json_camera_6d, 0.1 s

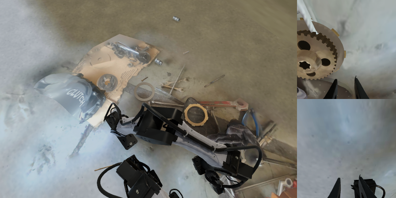R -7 342 645, 2 41 91, 85 -48 20, 27. L 224 277 703, -5 40 92, -93 32 -19, 25. Camera 812, 0 -40 -92
{"right": {"position": [-0.007, 0.342, 0.645], "rotation": [-0.524, -0.771, 0.362, 0.852, -0.483, 0.203], "gripper": 0.027}, "left": {"position": [0.224, 0.277, 0.703], "rotation": [0.367, 0.861, -0.353, -0.929, 0.317, -0.193], "gripper": 0.025}}

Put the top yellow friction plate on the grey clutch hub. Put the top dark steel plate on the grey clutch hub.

{"right": {"position": [-0.007, 0.342, 0.645], "rotation": [-0.523, -0.772, 0.360, 0.852, -0.482, 0.204], "gripper": 0.028}, "left": {"position": [0.200, 0.238, 0.698], "rotation": [0.479, 0.806, -0.348, -0.878, 0.430, -0.211], "gripper": 0.026}}
